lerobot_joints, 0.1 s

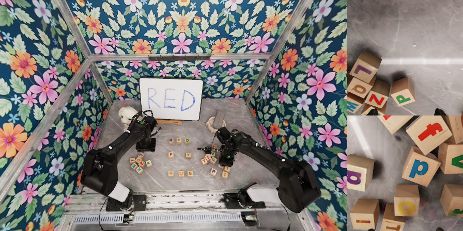R joints 24 78 49 -61 0 -48, 190 -221 81, -1 0 -100, 95 -30 -1, 50. L joints -21 89 66 -66 0 -21, 249 206 104, -2 1 -100, -1 -100 -1, 49. Camera -100 61 875, 62 -1 -79, -2 -100 0
{"right_j1.pos": 23.9, "right_j2.pos": 77.6, "right_j3.pos": 49.4, "right_j4.pos": -61.4, "right_j5.pos": -0.3, "right_j6.pos": -48.3, "right_grip.pos": 53, "left_j1.pos": -21.5, "left_j2.pos": 89.0, "left_j3.pos": 65.6, "left_j4.pos": -65.9, "left_j5.pos": 0.3, "left_j6.pos": -21.2, "left_grip.pos": 53}

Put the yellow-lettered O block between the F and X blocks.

{"right_j1.pos": 22.6, "right_j2.pos": 78.1, "right_j3.pos": 47.8, "right_j4.pos": -59.2, "right_j5.pos": -0.6, "right_j6.pos": -48.3, "right_grip.pos": 54, "left_j1.pos": -21.5, "left_j2.pos": 89.0, "left_j3.pos": 65.6, "left_j4.pos": -65.9, "left_j5.pos": 0.3, "left_j6.pos": -21.2, "left_grip.pos": 54}
